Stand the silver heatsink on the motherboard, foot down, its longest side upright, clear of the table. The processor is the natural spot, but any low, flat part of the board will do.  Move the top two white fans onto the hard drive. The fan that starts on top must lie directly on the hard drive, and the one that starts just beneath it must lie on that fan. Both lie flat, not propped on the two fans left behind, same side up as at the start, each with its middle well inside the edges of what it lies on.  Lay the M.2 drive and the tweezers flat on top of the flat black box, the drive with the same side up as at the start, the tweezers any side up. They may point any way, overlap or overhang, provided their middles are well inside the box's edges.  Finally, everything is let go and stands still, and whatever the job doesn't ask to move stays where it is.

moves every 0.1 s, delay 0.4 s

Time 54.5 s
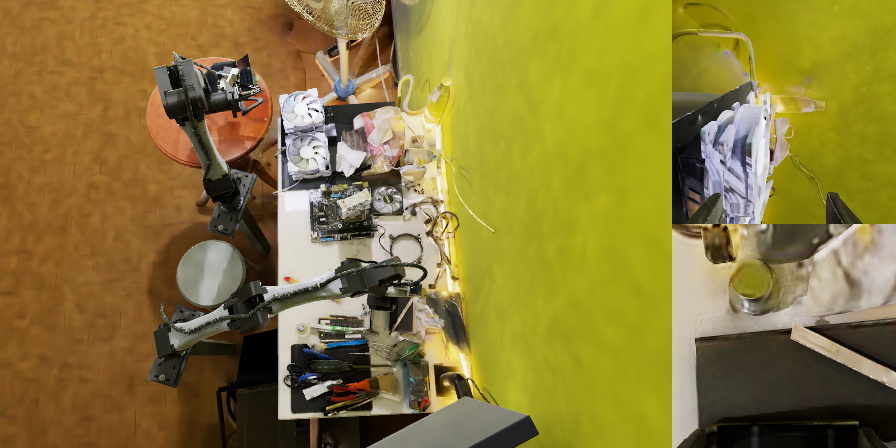C573 R541814293553585493486500401076 L442793442597506525505400503053

R516480501500501490490
R516480501500501490490
R516480501500501490490
R515480501500501491490
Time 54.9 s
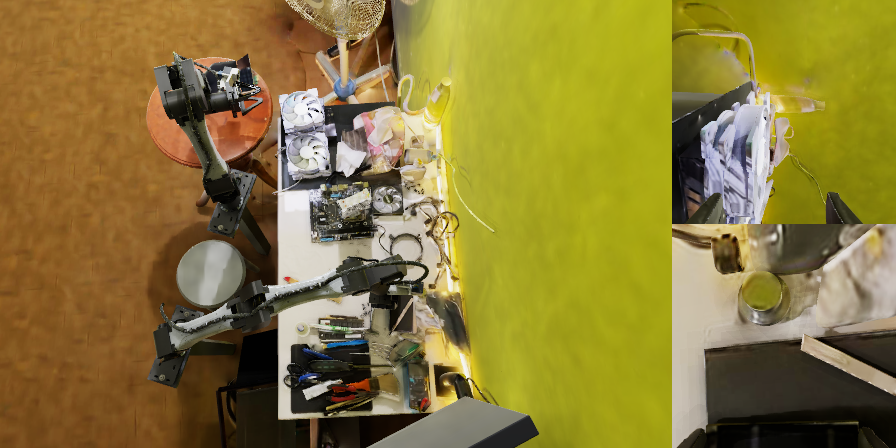C573 R542814294554584493486501401076 L442793442597506525505400503053

R513482502500501492490
R510484502500500493490
R507489502500500495490
R503494501
R500497500
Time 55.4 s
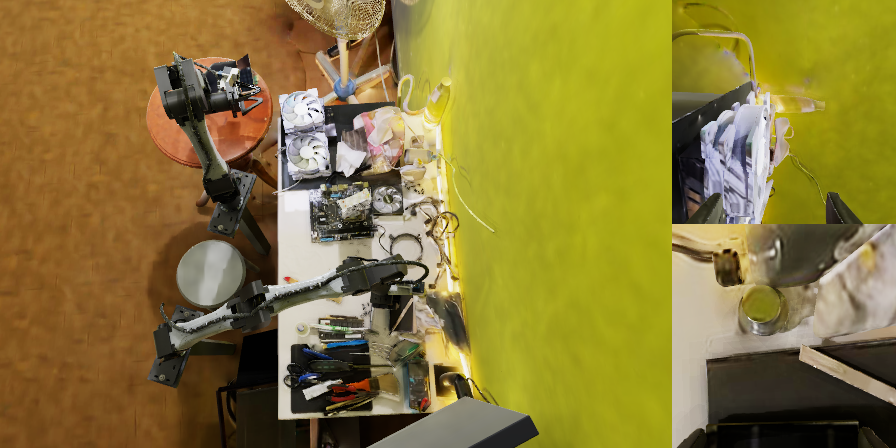C573 R544812294556582492485501401076 L442793442597506525505400503053

R499497500
R499498499
R499498499
R499498499
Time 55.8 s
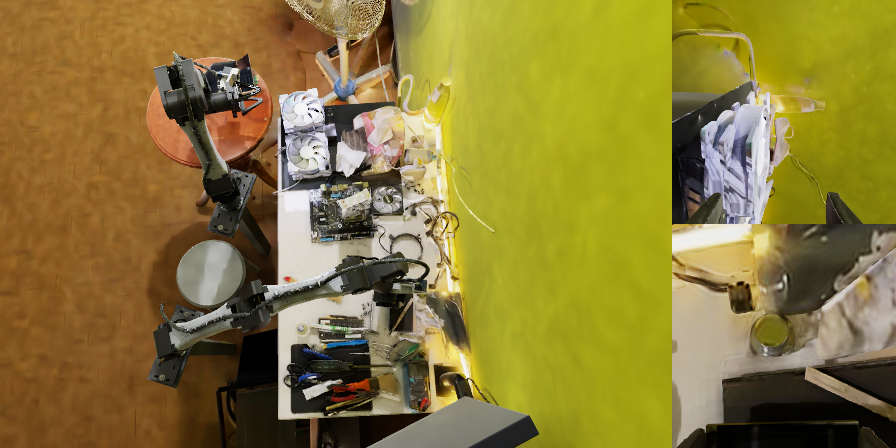C573 R546810294561579492485501401076 L442793442597506525505400503053

R499498500
R499498500
R499498499
R499498500
R499497500
R500496500
R500497500
R500500500
R500503500500500501490
R500506500
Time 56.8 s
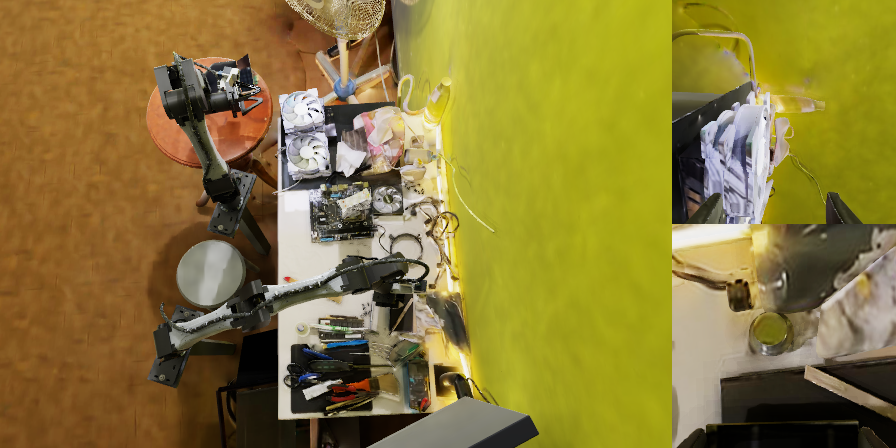C573 R546811294560579492485501401076 L442793442597506525505400503053

R500506500
R501509500
R501512500
R501512500
R501510500
R502507501
R502506501
R502506501
R502506501
R501506500
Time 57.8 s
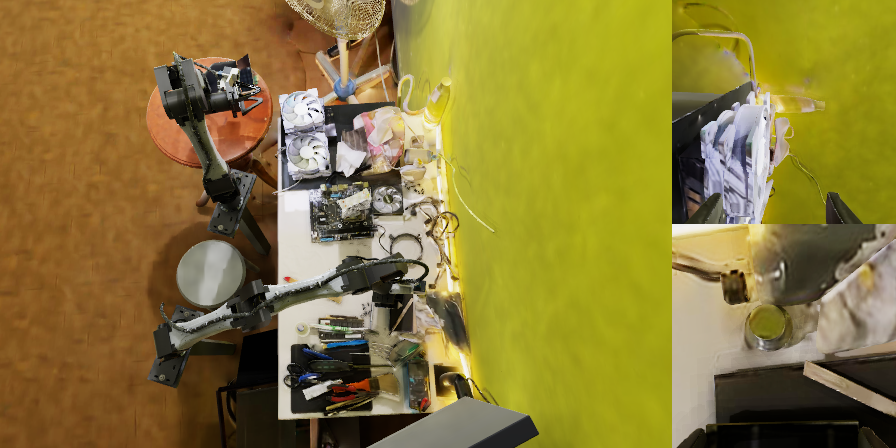C573 R545812294559580492485501401076 L442793442597506525505400503053

R501506500
R500507500
R500506500
R499506500
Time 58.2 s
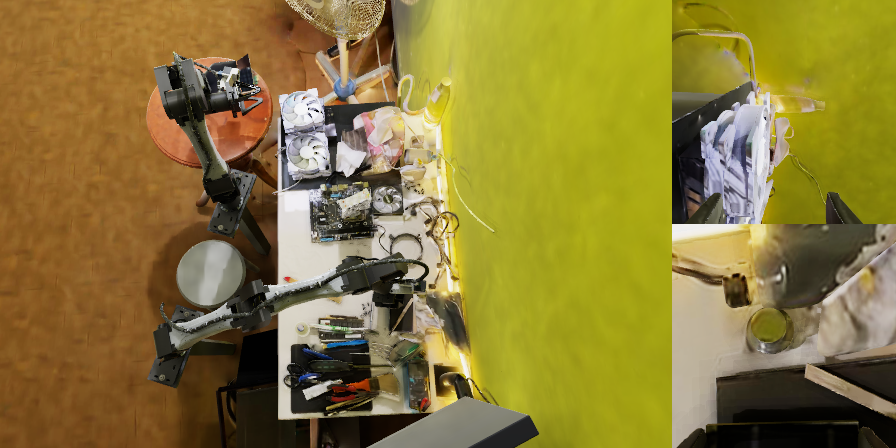C573 R546812294560579492485501401076 L442793442597506525505400503053

R499506500
R499506500
R499507500
R499508500
R499508500
R499507500
R500504500
R500503500
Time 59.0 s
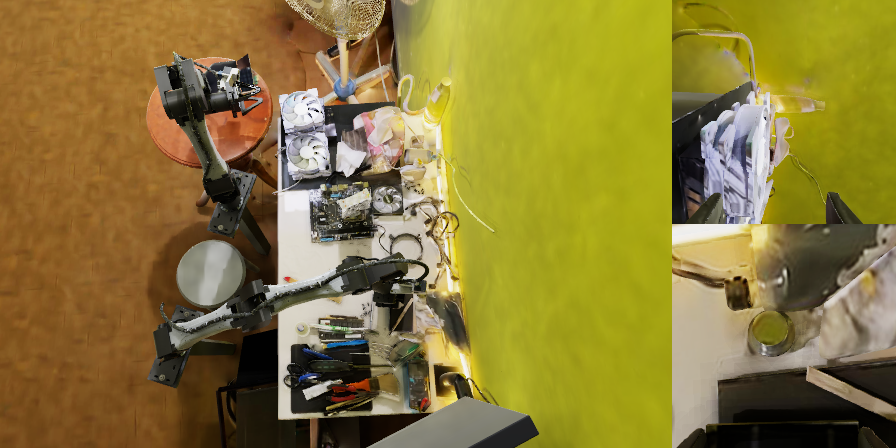C573 R546812294561579492485501401076 L442793442597506525505400503053

R500502500500500500514
R500500500500500500511
R500500500500500500508
hold
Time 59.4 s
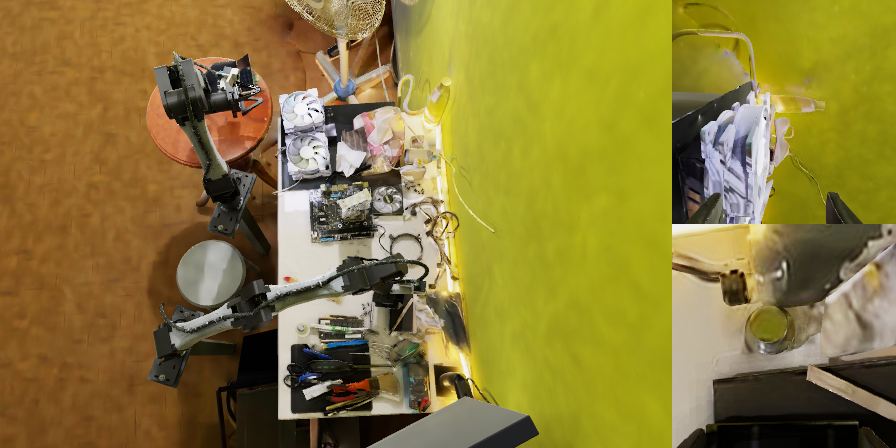C573 R546814294560580492485501401076 L442793442597506525505400503053

hold
hold
R496493501
R492485501
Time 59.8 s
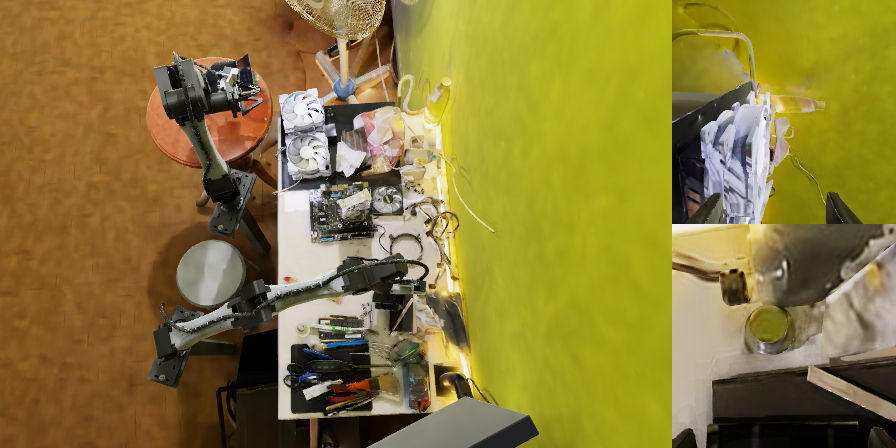C573 R546814294560580492485501401087 L442793442597506525505400503053

R487473502
R482461502
R478446501501499501500
R477431500501499500500
R476421496502498499500
R474420492502497500500
R476432492502497500500
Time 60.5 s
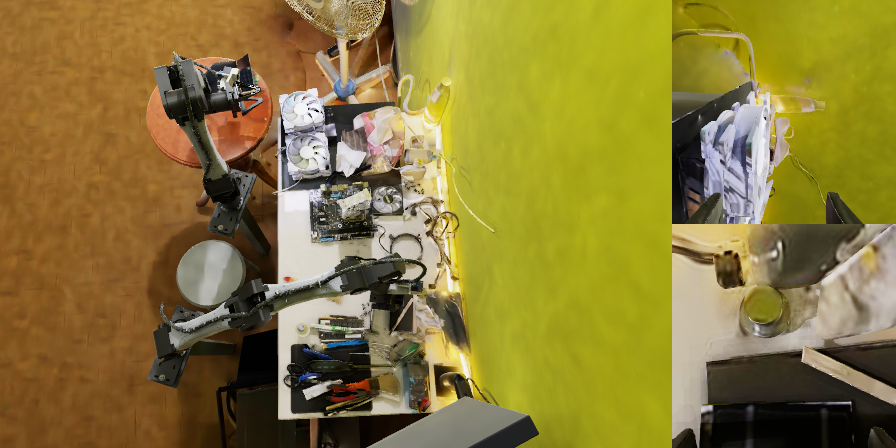C573 R543813294558581491485499401087 L442793442597506525505400503053

R479444491501497501500
R485461493
R490470494
R492474494
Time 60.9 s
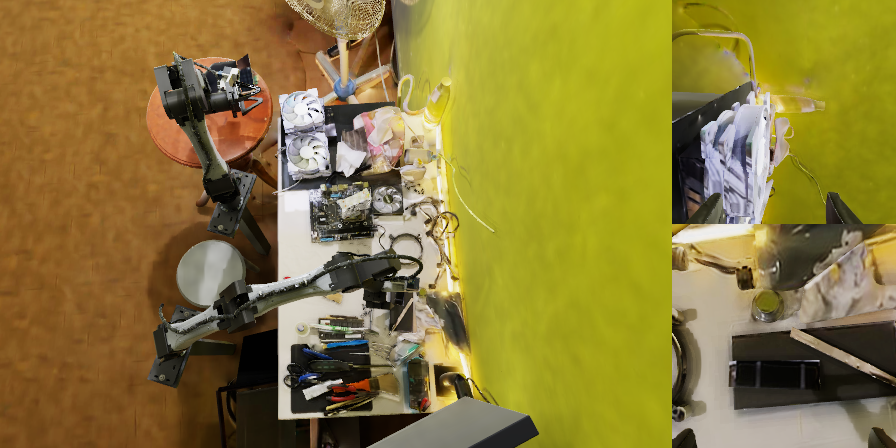C573 R537796294557582493487501401087 L442793442597506525505400503053

R495473496
R497472496500499496500
R497471496501499496500
R498473497501500496500
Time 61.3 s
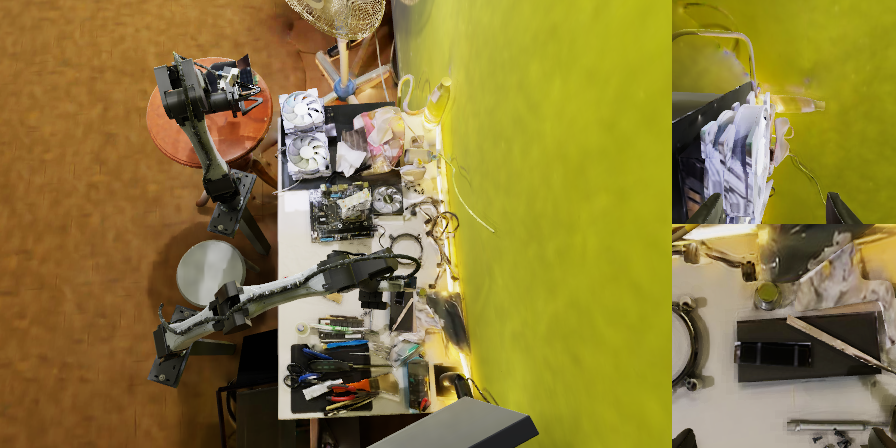C573 R534791293554584494489500401087 L442793442597506525505400503053

R499480497501500497500
R500492499
R500502500
R499506500
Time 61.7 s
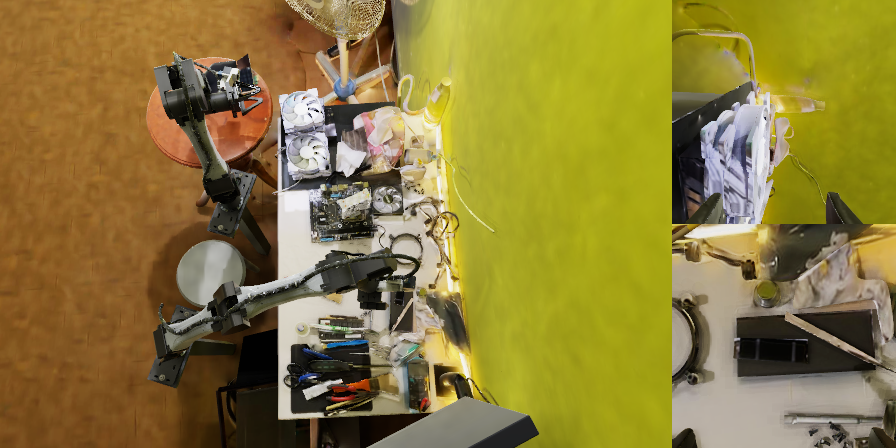C573 R533788293555583495490501401087 L442793442597506525505400503053

R500505501
R501505501
R501505501
R501505501
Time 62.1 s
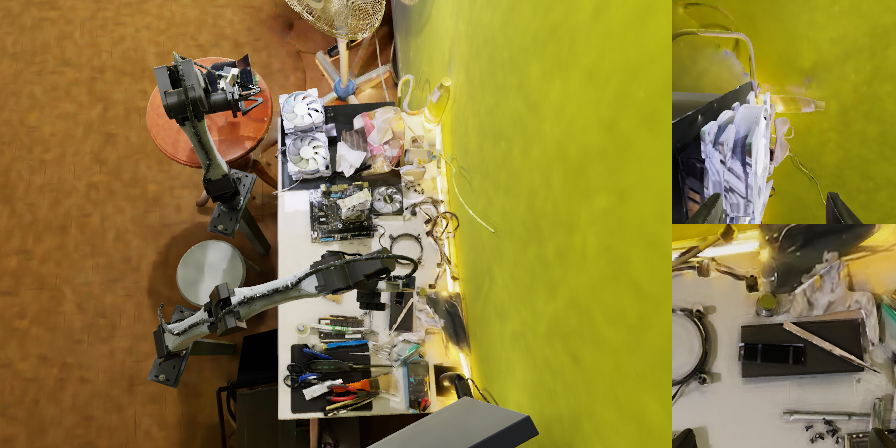C573 R533783292557582495490502401087 L442793442597506525505400503053

R501505500
R501504500
R501504500
R501504501
R501504501
R501504500
R501505500
R500504500
R500503500
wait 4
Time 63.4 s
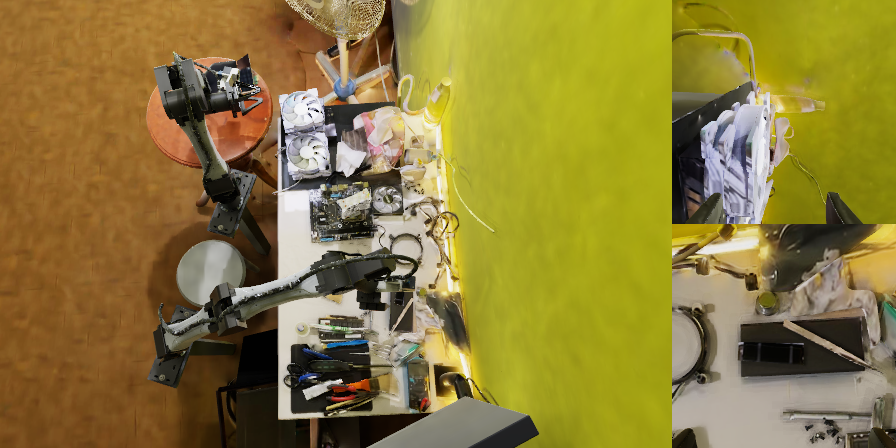C573 R533784292557582495490502401087 L442793442597506525505400503053

hold
hold
hold
hold
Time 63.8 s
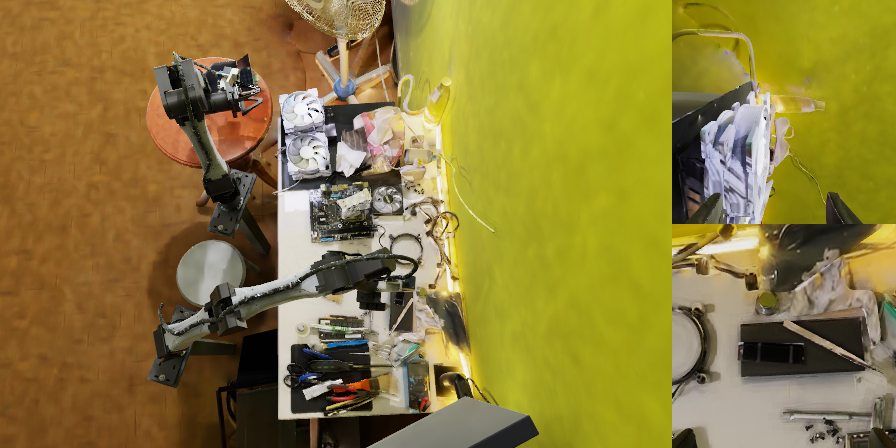C573 R533784292557582495490501401087 L442793442597506525505400503053

done
